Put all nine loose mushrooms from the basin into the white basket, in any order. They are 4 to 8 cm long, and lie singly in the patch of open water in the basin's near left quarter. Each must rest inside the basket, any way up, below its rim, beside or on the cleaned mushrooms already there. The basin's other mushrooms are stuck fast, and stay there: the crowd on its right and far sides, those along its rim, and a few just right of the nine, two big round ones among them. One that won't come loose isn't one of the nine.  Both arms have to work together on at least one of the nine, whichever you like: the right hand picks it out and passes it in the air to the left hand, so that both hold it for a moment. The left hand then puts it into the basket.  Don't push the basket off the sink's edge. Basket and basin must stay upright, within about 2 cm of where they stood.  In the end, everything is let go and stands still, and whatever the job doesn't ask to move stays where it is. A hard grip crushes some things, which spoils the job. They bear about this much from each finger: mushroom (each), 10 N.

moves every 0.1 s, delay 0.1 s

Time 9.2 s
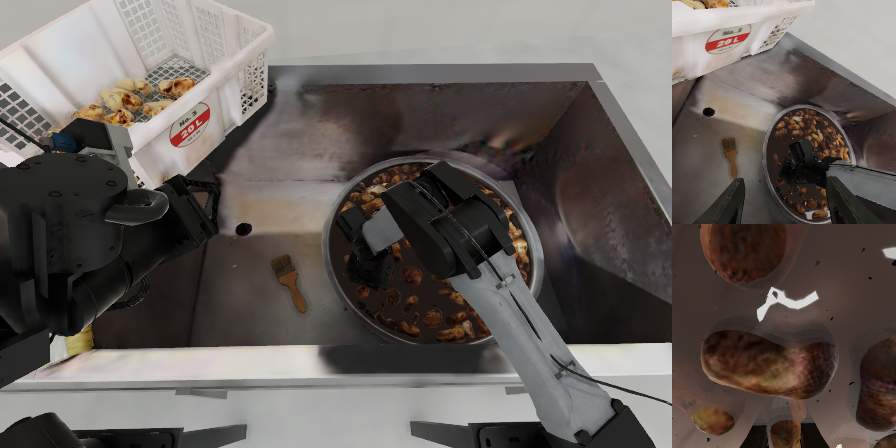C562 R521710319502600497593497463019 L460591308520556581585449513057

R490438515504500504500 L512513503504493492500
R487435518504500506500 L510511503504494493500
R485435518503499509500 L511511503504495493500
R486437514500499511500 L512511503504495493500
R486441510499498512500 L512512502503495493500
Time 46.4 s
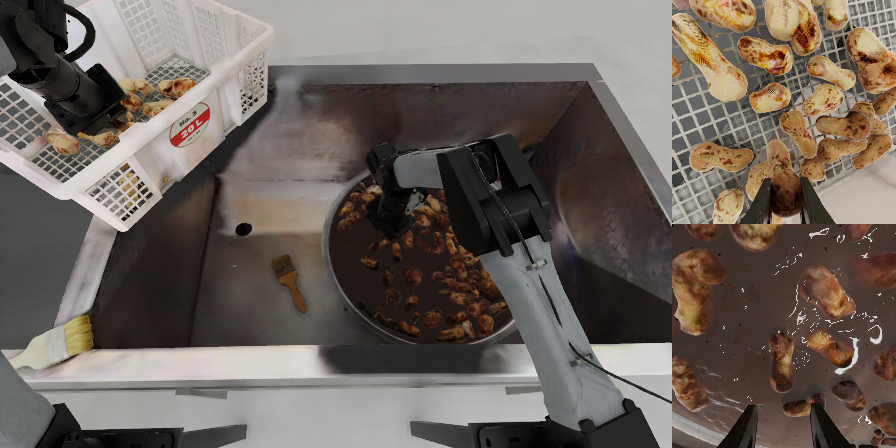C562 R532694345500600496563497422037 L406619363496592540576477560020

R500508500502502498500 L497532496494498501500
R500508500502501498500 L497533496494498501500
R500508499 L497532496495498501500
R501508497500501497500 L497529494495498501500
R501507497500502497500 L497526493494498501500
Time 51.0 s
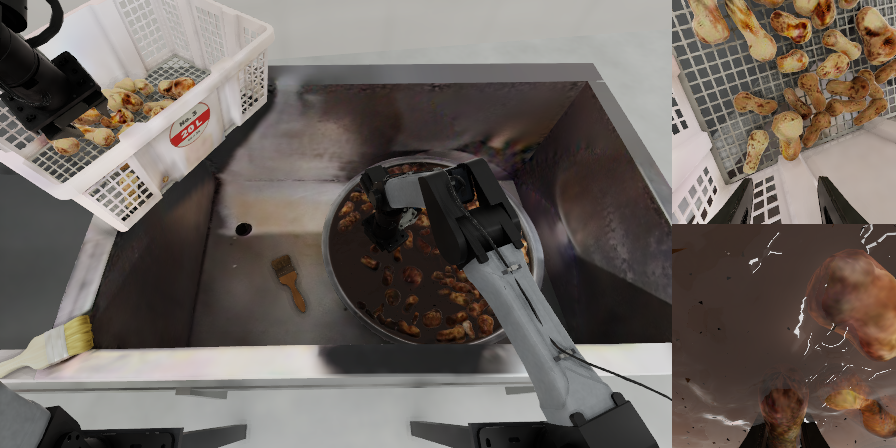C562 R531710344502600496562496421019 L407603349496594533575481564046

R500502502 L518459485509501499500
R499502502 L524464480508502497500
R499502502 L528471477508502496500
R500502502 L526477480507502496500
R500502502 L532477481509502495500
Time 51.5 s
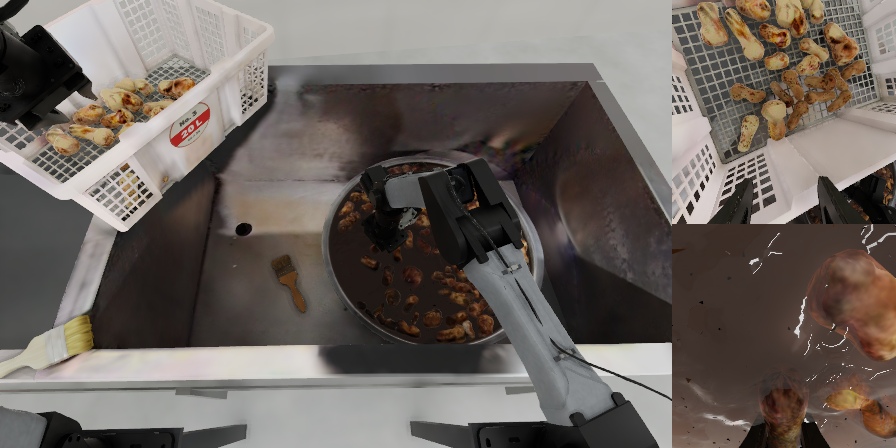C562 R531710344502600496562496421019 L412590343496590543574473562046

R499502502 L537480480511502494500
R499502502 L535486481509502495500
R497494508502500501500 L537490480509502494500
R495486514504500502500 L539495481510501494500
R494484516505500502500 L536498481508501494500
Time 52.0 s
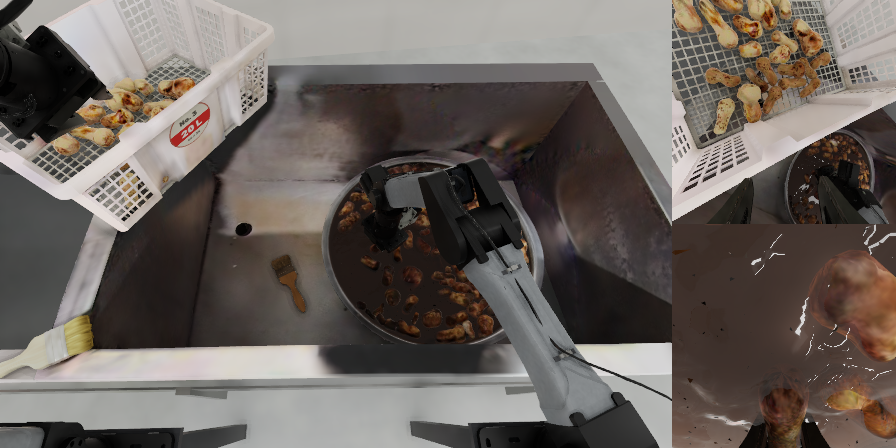C562 R531710344502600497562496421019 L424584337502583556574461556046

R494474514504500502500 L536500480509501494500
R494465513504500502500 L536502480511500494500
R494462512504500502500 L531504481508500496500
R492448513504499503500 L528505482508499496500
R488435515504497505500 L526507484509499496500
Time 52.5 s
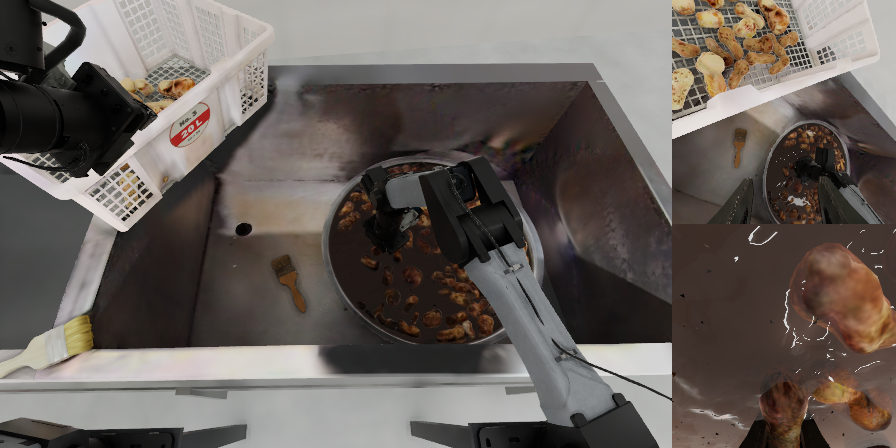C562 R532709342503600495562494421019 L439586331510574566572448547046

R485426518505496506500 L528510481509499496500
R481424516504494509500 L528511481509499496500
R479426512503492512500 L527511482509498496500
R479431506501490513500 L525513482508498496500
R478432503500488515500 L524514483509498496500
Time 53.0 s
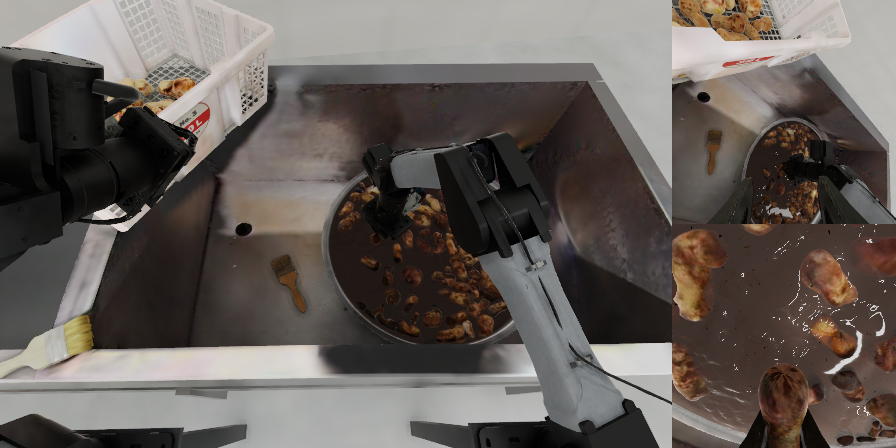C562 R529691343498600494565497424019 L452590325516563576568437537046

R477432503501488516500 L524515483509498496500
R476431503501487517500 L523516483509498497500
R475430503502487518500 L522517483509498497500
R473430502502487519500 L521518484509498497500
R474432502503488518500 L519518485508497497500
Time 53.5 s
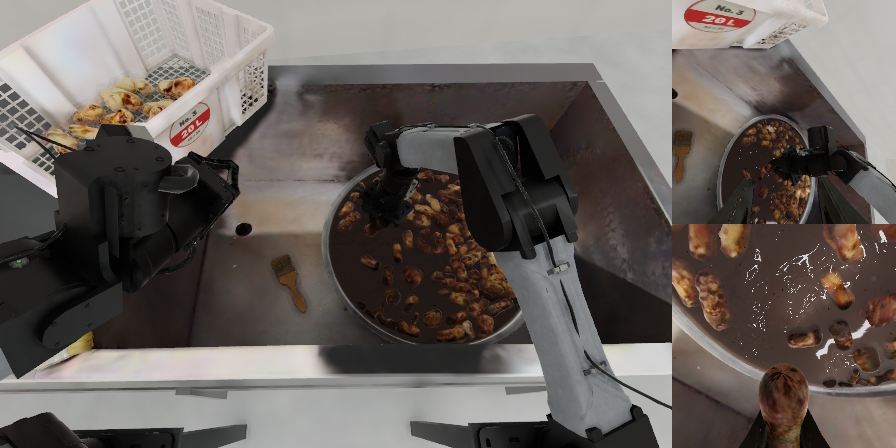C562 R523675341485598488575503433019 L465597319522550584564427526046

R472432501503488519500 L520520486507497498500
R470430502504487520500 L522525487507497498500
R469430503505487520500 L520527487506498499500
R466427506507488521500 L519528489505498500500
R463424506508488521500 L520527492505498501500
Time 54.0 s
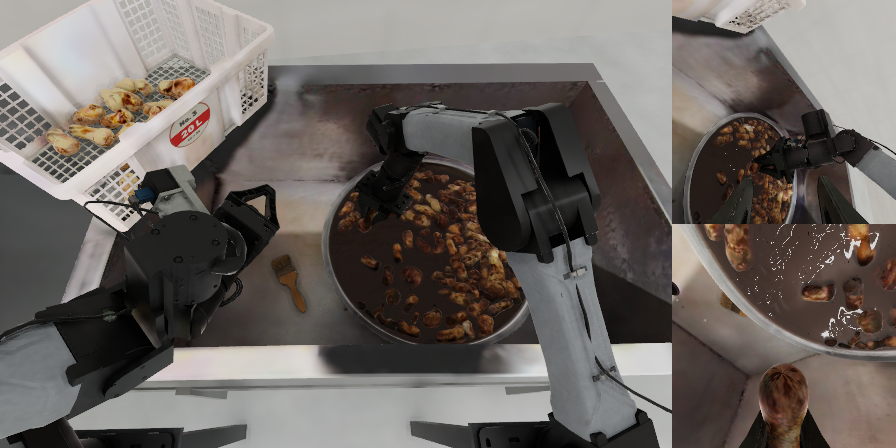C562 R517662337471594479581512442019 L476603314527536589557419515046

R469434507508491518500 L512521494503498502500
R469435506508491518500 L511522494503498503500
R468433503508491518500 L515519499504498501500
R466429502508491518500 L520524502503499501500
R471435504509492516500 L512520501501499503500
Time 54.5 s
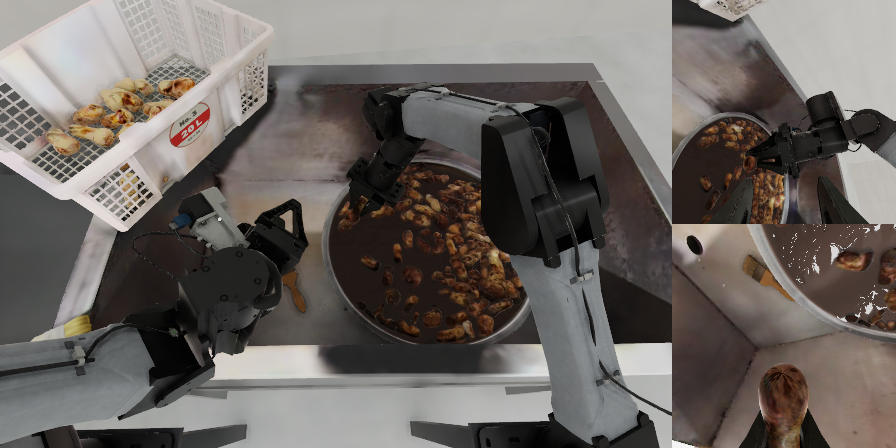C562 R510651335460588476583524450019 L484610314527528592554416509046

R472436505509493516500 L513512503502500502500
R476439503508494515500 L516505504504500499500
R480446504508495512500 L514504503503501500500
R480446503508496512500 L512504505
R480445503508496512500 L511500508
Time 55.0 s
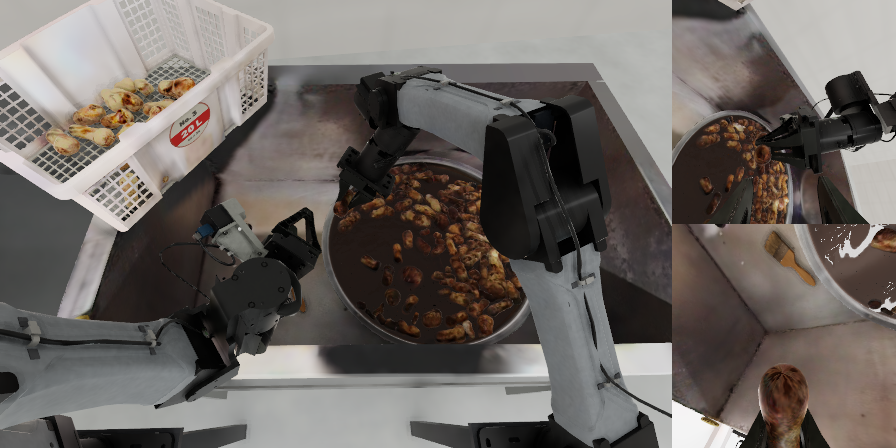C562 R504643335454585474583532455019 L487616315527527593554416508046

R481444503508496511500 L512500509
R481445503508496511500 L511501508
R482447503508496511500 L511500507
R484449503508497511500 L510500508
R485449503508497511500 L509500508
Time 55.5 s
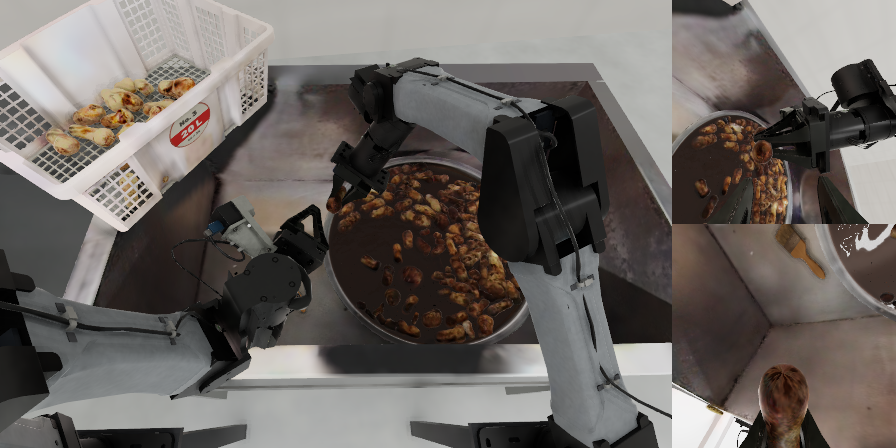C562 R500638334451583473583535457019 L490617317527526593554416508046

R485449502508497510500 L509500508
R485450503508497510500 L509500506
R486452503508497509500 L509499505
R488454503508498509500 L508498503
R490456503507498508500 L507498503
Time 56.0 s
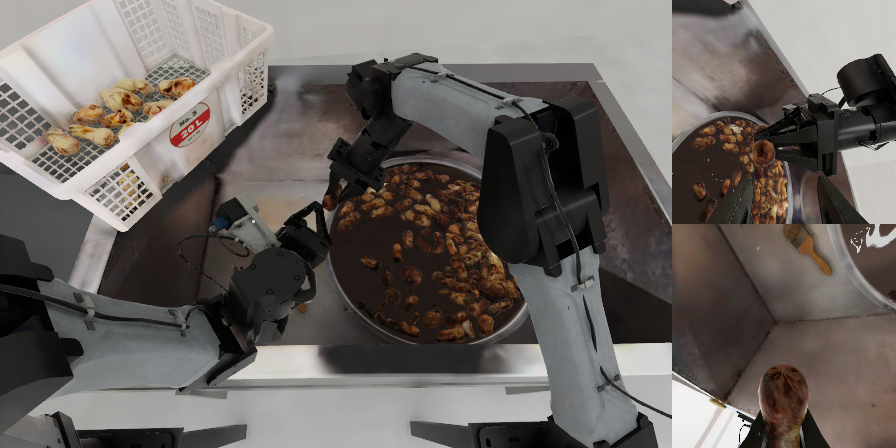C562 R499636334449582473583538458019 L491618319526526593554416508046

R491457503507498508500 L506499503
R490458503507498508500 L506499502
R491461504507498508500 L505499502
R493470503505499506500 L504499501
R497483501503499503500 L502499500
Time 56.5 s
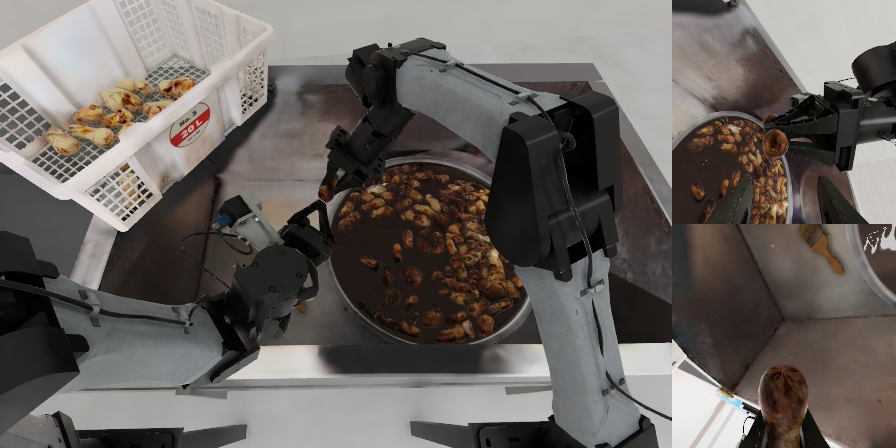C562 R496628335445580477581544461019 L492618319528526593555417507046

R500496499
R501503498
R501504499
R501504499
R501504499
R501504499
R501504499
R501504499
R501504499
R501504499
R501504499
R502503499
R502503499
R501503500
R501503500
R501503500
R501503500
R501503500 L501502509
R501503500 L501503519
R501503500 L502503518
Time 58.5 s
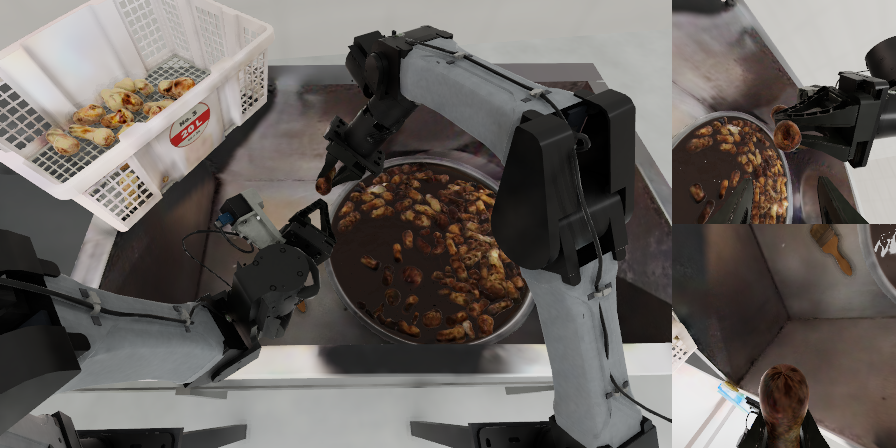C562 R496624335443580478580547463019 L492618320527525593555417507046

R501503500 L505503518
R501503500 L507503516
R501502500 L507504517
R500502500 L505504515
R500502500 L505504513
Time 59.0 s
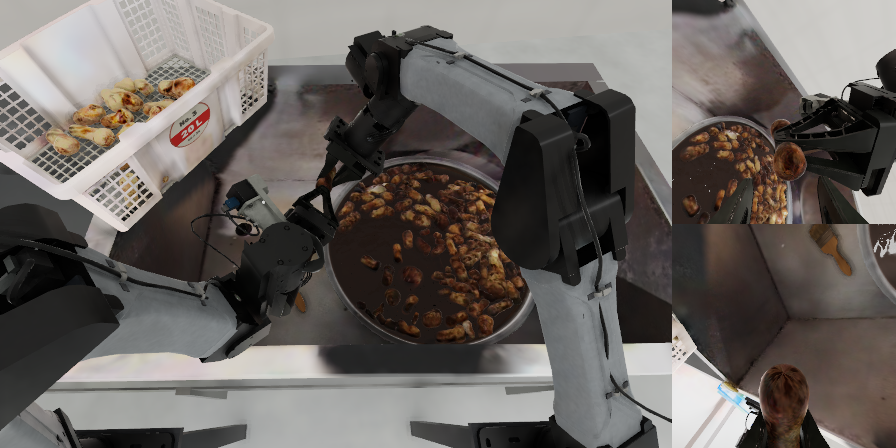C562 R496624335444580478580547463019 L493619327527526593554416507046

R500502500 L504503512
R500502500 L504503511
R500502500 L504502511
L504502512
L503502510
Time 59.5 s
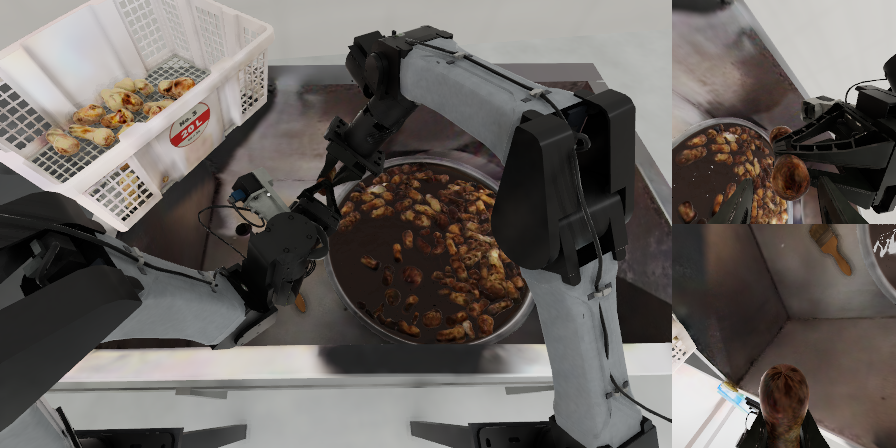C562 R496624335444580478580547463019 L495620331527526593554416507046

L502502507501500501495
L502502505500500501495
L501501504500500501495
L501501504501500501495
L501502503500500501495
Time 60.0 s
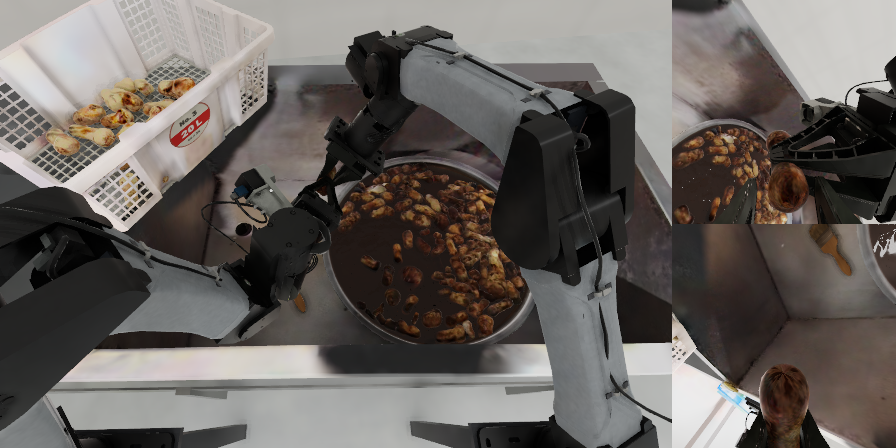C562 R496624335444580478580547463019 L495620332527525593554416507040

L500502503500500501495
L500500502500500501495
L500500501500500501495
L500501500500500500495
L500501500500500500495
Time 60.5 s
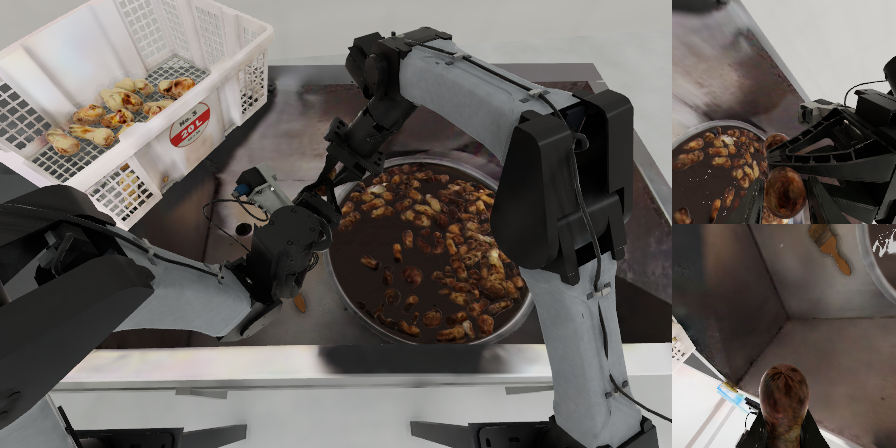C562 R496625335444580478581546463019 L495620333527525593555417507031

L500501500500500500495
L500500500500500500495
L500500500500500500495
L500500500500500500495
L500500500500500500495
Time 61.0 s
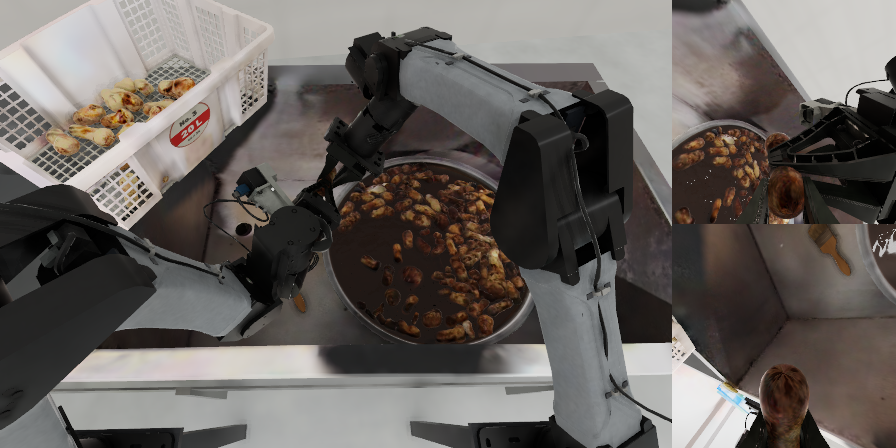C562 R496625335444580478581546463019 L495621333527525593555417507022

L500500500500500500495
L500500500500500500495
L500500500500500500495
L500500500500500500495
L500500500500500500509
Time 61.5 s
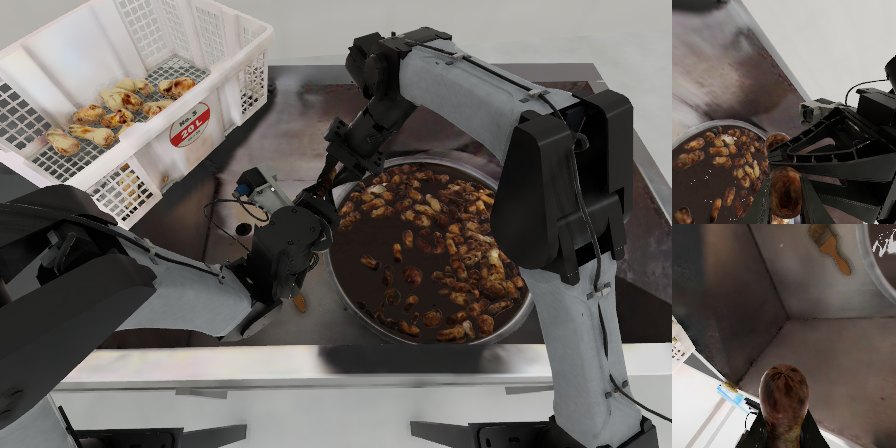C562 R496625335444580478581546463019 L495621333527525593555417507020

hold
hold
hold
R500500500500500500525
R500500500500500500525
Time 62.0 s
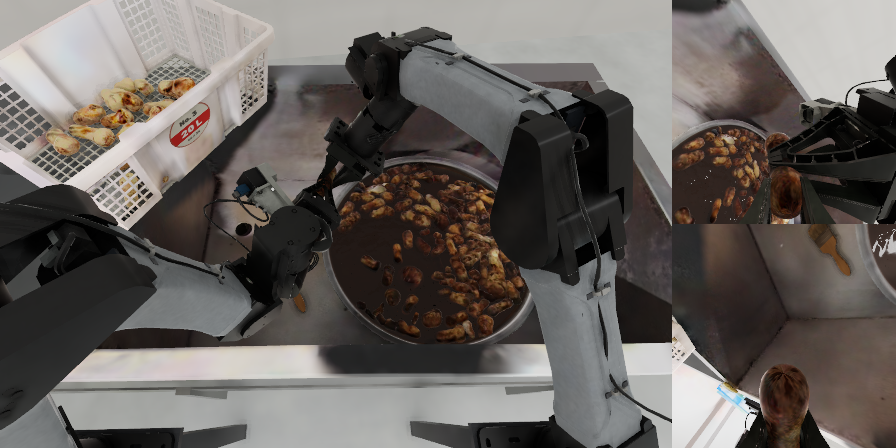C562 R496625335444580478581546463025 L495621333527525593555417507020

R500500500500500500513
hold
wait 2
R504499507 L496497488
R507499514 L493494476
R510502520 L482485472499500500500
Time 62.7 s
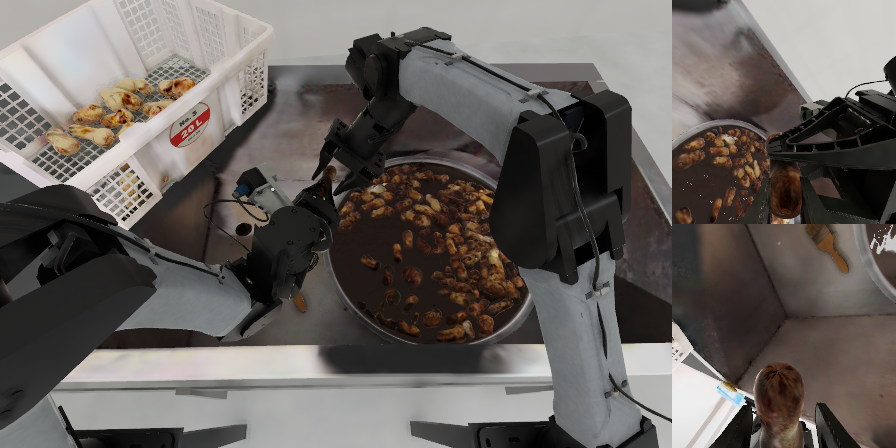C562 R496625334445580476581544462043 L495622332527526593556417507020

R513504524506498502500 L474470475499498499500
R516504523507498502500 L472462481500497497500
R517508518509495500500 L470461491499497496500
R518514512510492498500 L466466498497496497500
R518519509512490497500 L463467503495496497500
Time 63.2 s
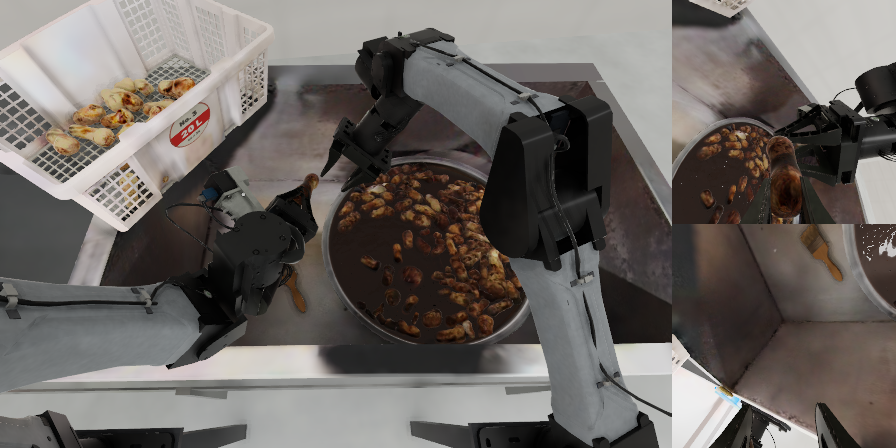C562 R500629339445580476582545464043 L485613325525531592559420511020

R516518506510491497500 L474474501497498497500
R517517503509491496500 L478472504497499496500
R517515505511490497500 L477471507495499497500
R518516503512489496500 L474461511496498496500
R516509504510491497500 L484458511500499494500
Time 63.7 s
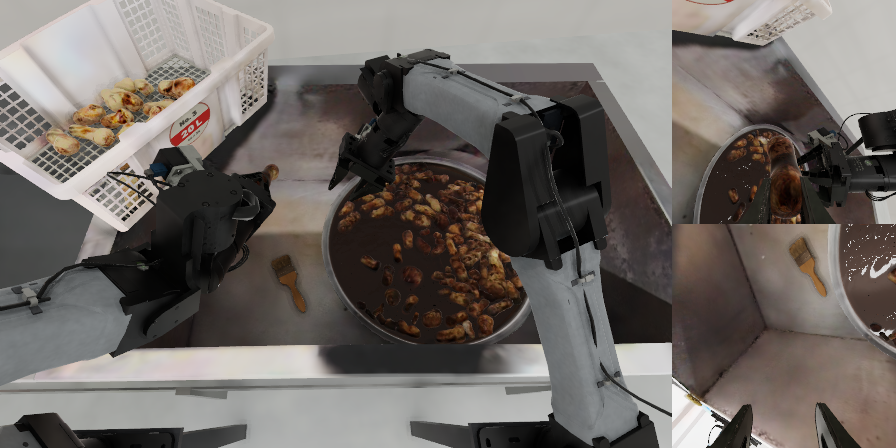C562 R504639338451584477587545478043 L471607327518544588561425525020

R516504505511491497500 L484459511500499494500
R515503507513490497500 L480465511497499497500
R516505505513489497500 L473462513496498497500
R514498507512491498500 L482462511500499496500
R513495508513491498500 L482462511500499497500
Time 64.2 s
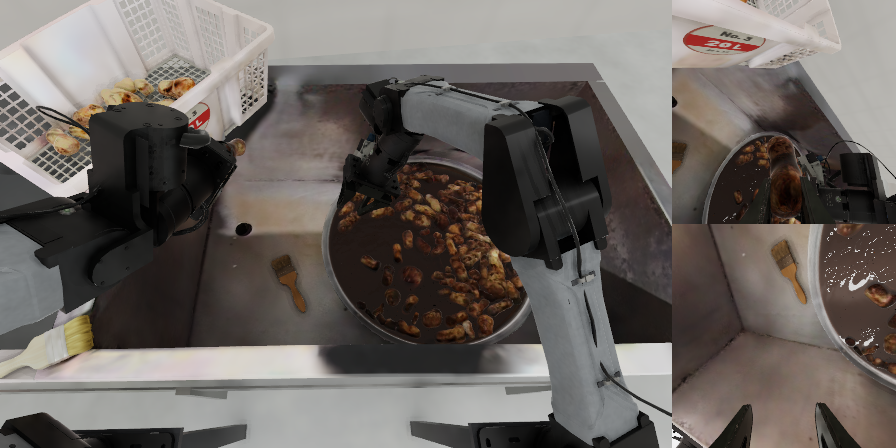C562 R508649335458587476591541491043 L459597333513552585558427536020

R512495509514490497500 L478466511497499499500
R513496508514489497500 L471463514496498499500
R511491509513490498500 L480467512
R510491509513489498500 L480473513498500499500
R509492510514489498500 L476481512494500500500
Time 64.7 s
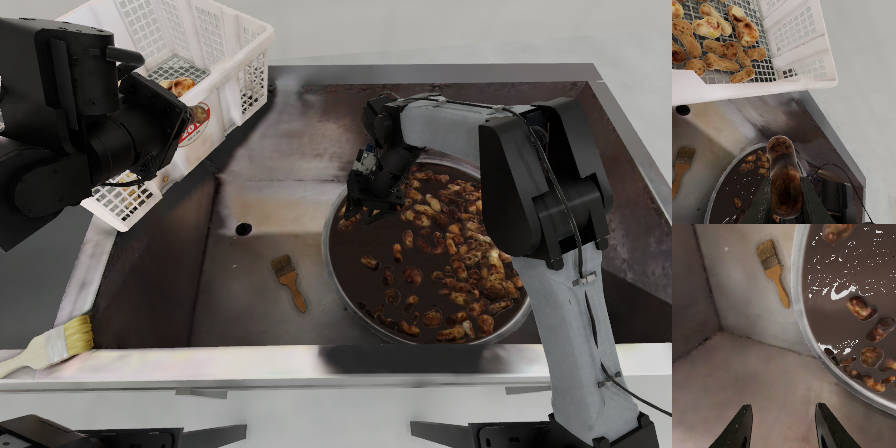C562 R512656334464591478592538504043 L448587338509557581556429544020

R509494510514488497500 L470479516494498501500
R508491509512490497500 L479480513497499500500
R507492510512489497500 L478482514497500501500
R507495510513488497500 L474486514495499501500
R507499508513487497500 L467486518494498501500
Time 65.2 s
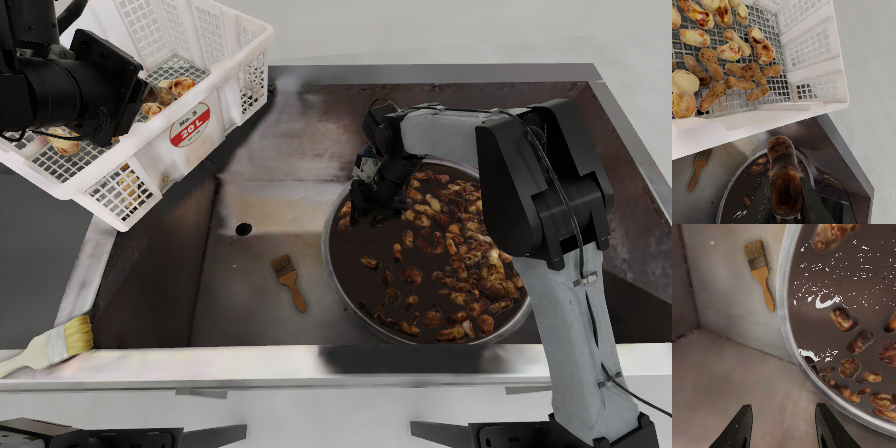C562 R515661334470593481592534518043 L436582344504566575555436554020

R506496507511489497500 L476487514497499501500
R504496507510488497500 L476491515497500501500
R503499507511487496500 L474496515495499501500
R503504506511486496500 L466499519494498502500
R504503503509488496500 L475499514496499502500
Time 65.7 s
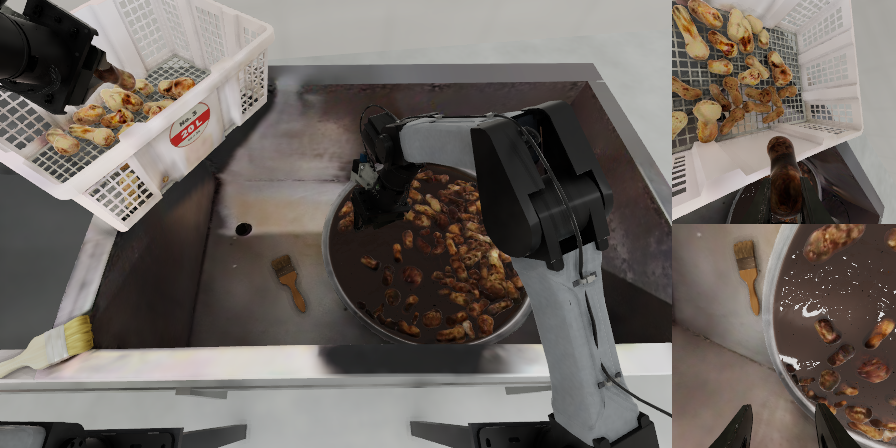C562 R518665334475596486590528532043 L422580350499573568553442562020

R504505504508488495500 L479506515497499502500
R505508503508487495500 L481512517496499502500
R505513503508486494500 L477520521494498502500
R505513500506488495500 L482517515495498501500
R506516499505488494500 L485519515496498501500
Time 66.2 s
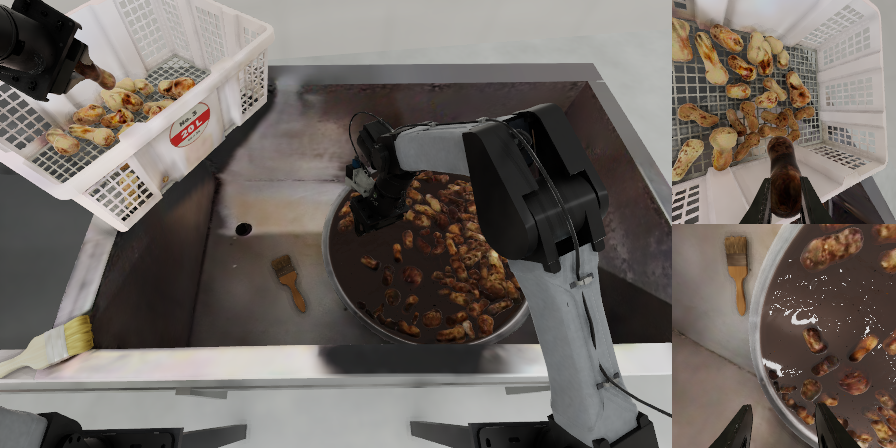C562 R519669335481598491586521546043 L411587358495578562551449569020

R507520498505487493500 L488520516496498502500
R507524498505486493500 L486526520496498502500
R506520497504488494500 L489523515496498502500
R507520498504488493500 L489524516
R506520500504487493500 L489523519
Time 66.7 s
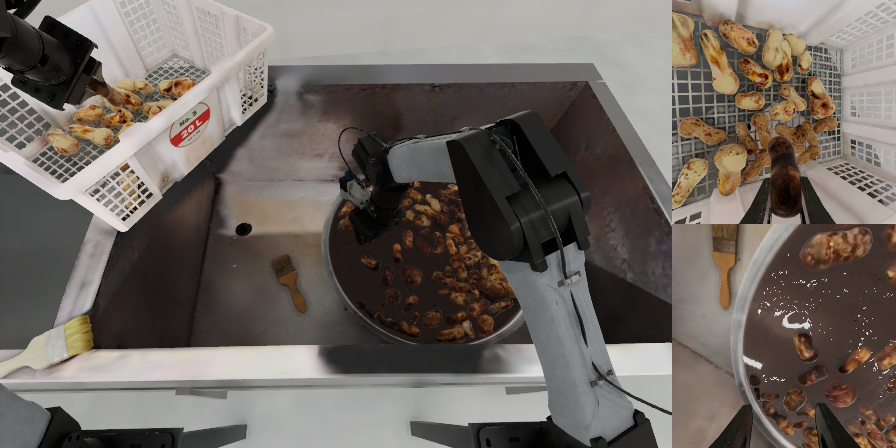C562 R520676334487599493580515558043 L407599364494583555550455574020

R506524500505486492500 L488527521502499502500
R505519500504488494500 L490525514
R504519502504488494500 L493529513
R504520503505488494500 L494530514
R503523503505487493500 L495533514
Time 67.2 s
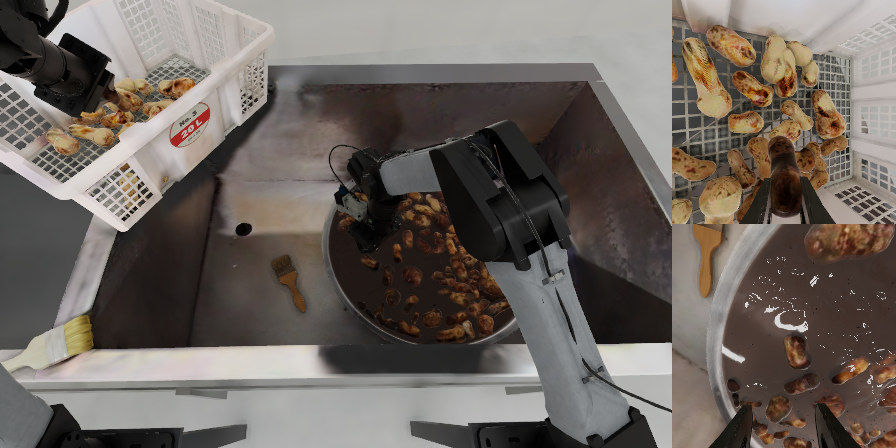C562 R522684333494600494573509568043 L403610372492582557550454573020

R502520503504488494500 L495533511
R501511506504491496500 L497522505
R499507511505494498500 L498517504
R497506514506495499500 L498513506
R497508513505496499500 L498515506
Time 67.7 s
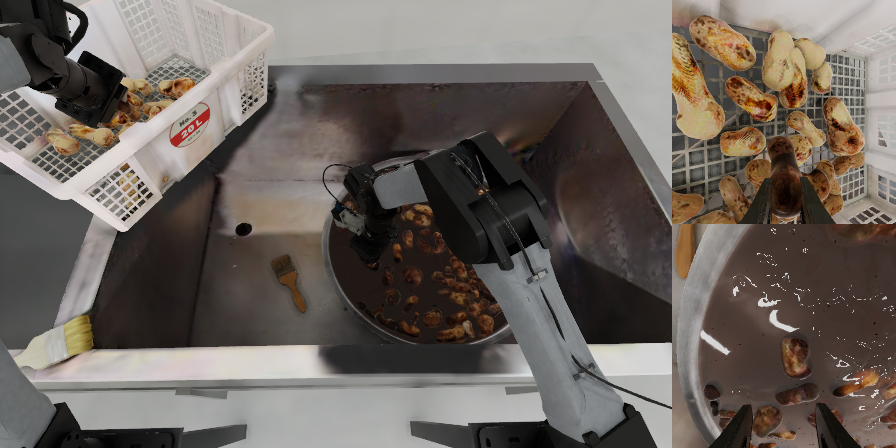C562 R523692331499600494566505575043 L402619376492582556550455573020

R498508511504496498500 L498516504
R497506511504497499500 L499512504
R496504512504497499500 L499509504
R495503512504497500500 L499508505
R495504512505497500500 L498509505
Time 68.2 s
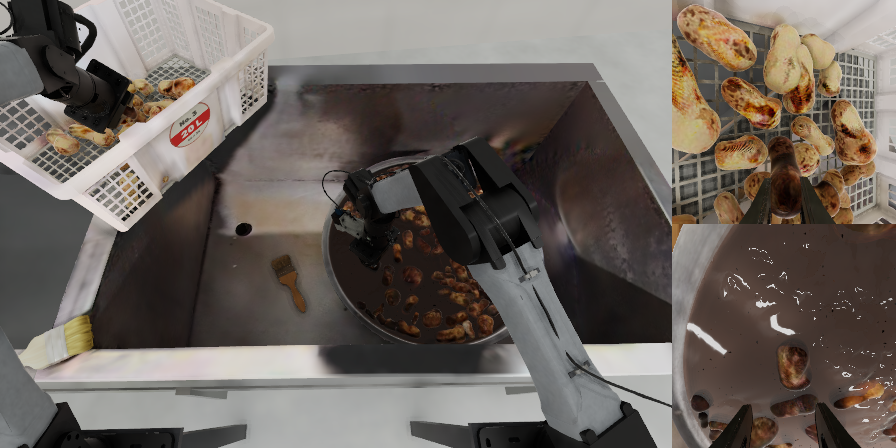C562 R524696331501600494565504576043 L402624377492583556550455574020

R496503511504497499500 L498508505
R496501510504497499500 L499504504
R496499510504497499500 L499501504
R497497510504498500500 L499501503
R497497510504498500500 L499501503
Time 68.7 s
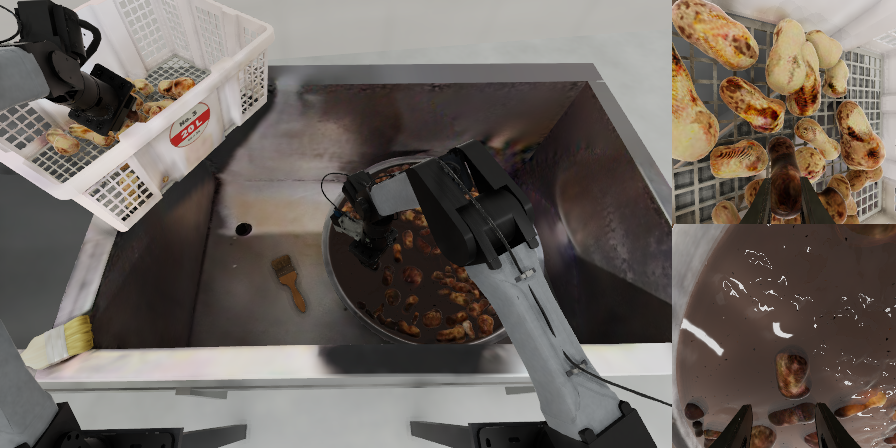C562 R524698331501600495564503577043 L401627378492583555550455574020

R497497510503498500500 L499501503
R497497508503498499500 L499501503
R497498507 L499501502
hold
hold
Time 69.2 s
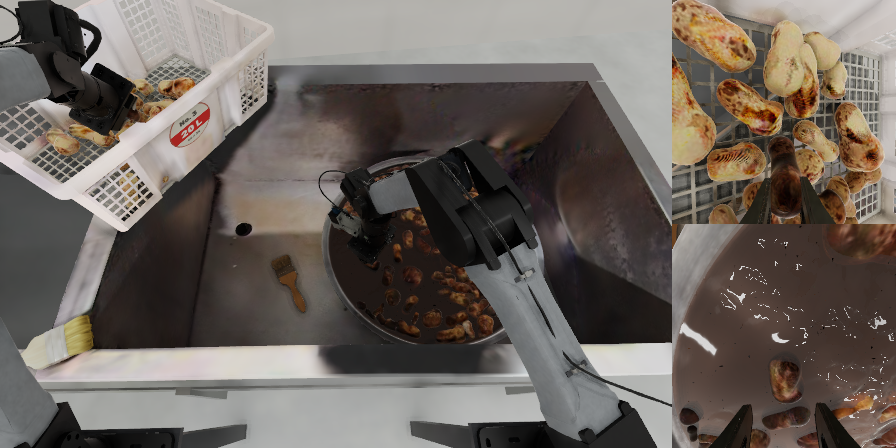C562 R523697333501600498563500578043 L401627378492582556550455574020

hold
hold
hold
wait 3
R500509499499494500500 L499500500500499500528
R501517499499488500500 L500500500500499500528
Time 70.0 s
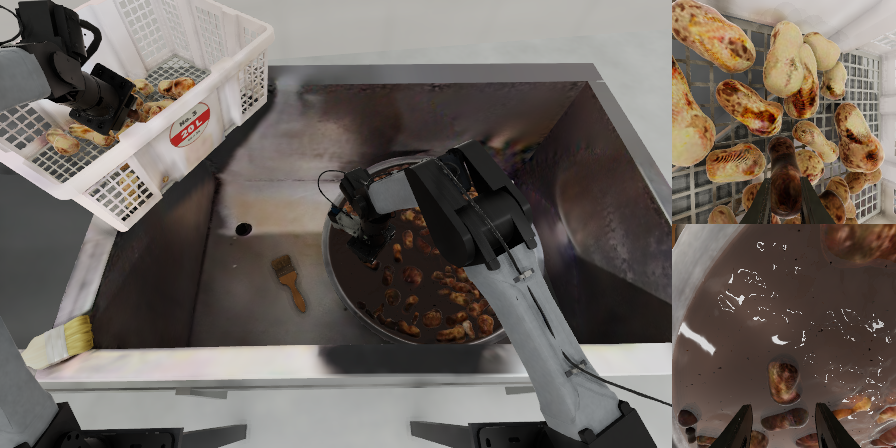C562 R523697334502600499562500579043 L401627378492582556550455573026

R501524497499489500500 L500499500500499500515
R501526497500493501500 L499497500
R500522500500497501495 L500491501502500500500
R499518501500498501495 L500484502503500500500
R499514502500499501495 L501477497
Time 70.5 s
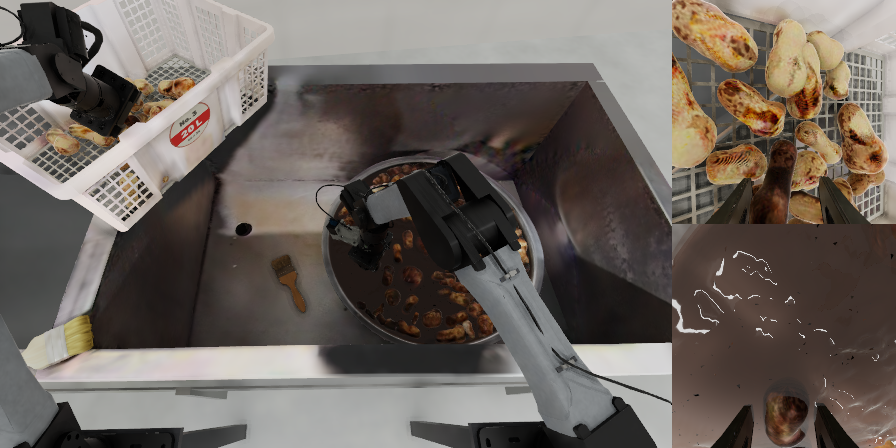C562 R523707333502600498554501584041 L401628378492583556550455574047

R500512500500500501495 L501469493
R500507500500500501495 L503457487
R500503501500500501495 L505444481503500500500
R500501501500500501495 L504449486504500500500
R500501500500500500495 L505450484504500500500
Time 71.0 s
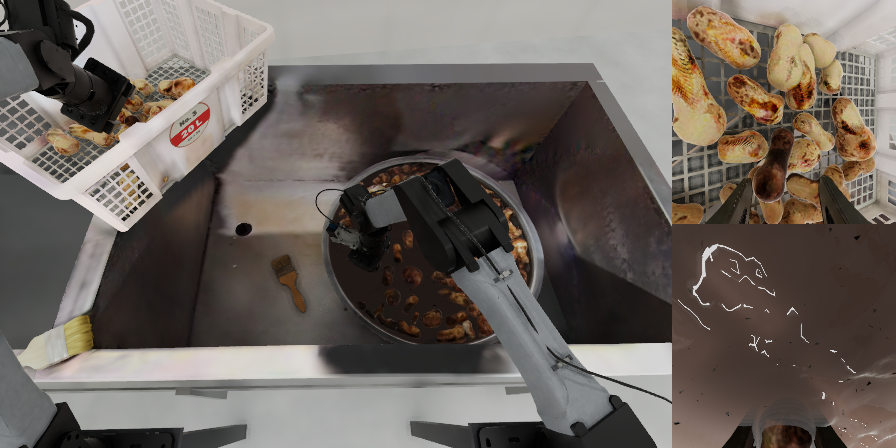C562 R523710333502600498554501584031 L402618375492582556550455574047

R501501500500500500495 L507455479
R501501500500500501495 L507464482
R500501500500500501495 L509457481
R501501499500500500495 L512455477
R501501499500501500495 L511464479
